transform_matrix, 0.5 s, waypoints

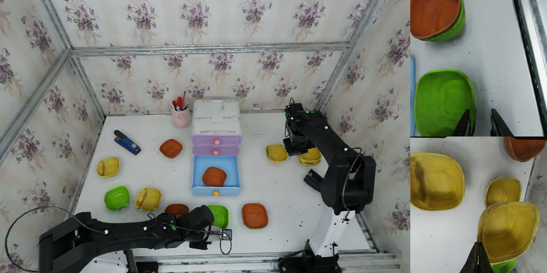R 393 -344 130, 14 -32 -94, 6 -94 33, 2. L 118 19 42, 22 -54 -82, -94 10 -31, 26. Camera -129 51 877, 64 -2 -77, -3 -100 0
right matrix: 0.989 0.056 0.140 0.393 0.098 -0.943 -0.318 -0.344 0.115 0.328 -0.938 0.130; gripper: 0.002
left matrix: -0.245 -0.945 0.217 0.118 -0.839 0.095 -0.535 0.019 0.485 -0.314 -0.816 0.042; gripper: 0.026

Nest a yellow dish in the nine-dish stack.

right matrix: 0.990 0.015 0.138 0.317 0.061 -0.941 -0.332 -0.276 0.125 0.338 -0.933 0.143; gripper: 0.000
left matrix: 0.159 -0.935 0.318 0.143 -0.792 -0.313 -0.524 0.016 0.589 -0.168 -0.790 0.123; gripper: 0.027
